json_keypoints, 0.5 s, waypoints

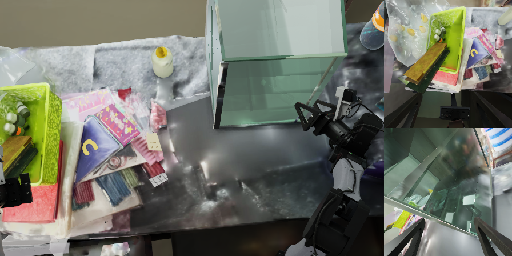R 435 -429 179, 84 51 -19, 27 -70 -66, 92. L 271 359 313, 47 2 -88, 2 -100 -2, 92. Camera -11 -49 1431, 31 -4 -95, -11 -99 0
{"right": {"points": [334.8, -490.3, 202.5, 420.1, -390.0, 216.2, 450.7, -468.5, 142.4]}, "left": {"points": [214.1, 356.4, 418.6, 271.7, 303.2, 311.9, 269.8, 415.2, 313.8]}}

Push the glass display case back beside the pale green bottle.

{"right": {"points": [346.9, -477.0, 205.9, 422.4, -369.5, 222.5, 461.7, -444.1, 148.8]}}
